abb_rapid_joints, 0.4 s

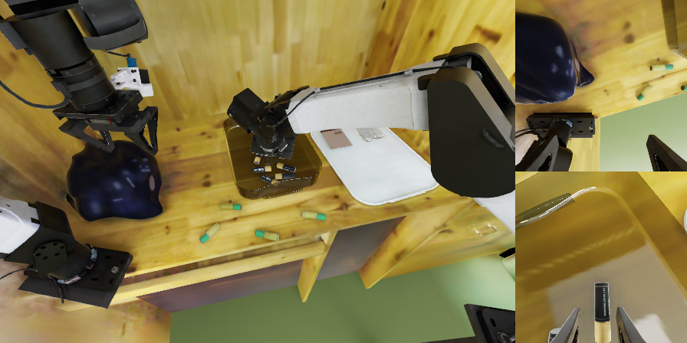R joints 59 148 121 -38 32 57, 374 55 21, 65 4 -76, -5 -99 -10, 35. L joints -37 76 75 -90 0 -37, 159 280 201, -1 0 -100, -1 -100 0, 85. Camera -77 -5 439, 64 17 -75, 17 -98 -7
T_ROB_R: MoveAbsJ [59.5,147.5,121.1,-38.0,32.2,56.6], vmax, fine, tool0;
T_ROB_R: g_MoveTo 34.9;
T_ROB_L: MoveAbsJ [-37.1,75.7,75.4,-90.0,0.3,-37.1], vmax, fine, tool0;
T_ROB_L: g_MoveTo 85.2;

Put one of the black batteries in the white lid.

T_ROB_R: MoveAbsJ [59.5,147.3,120.3,-37.1,32.2,56.4], vmax, fine, tool0;
T_ROB_R: g_MoveTo 35.7;
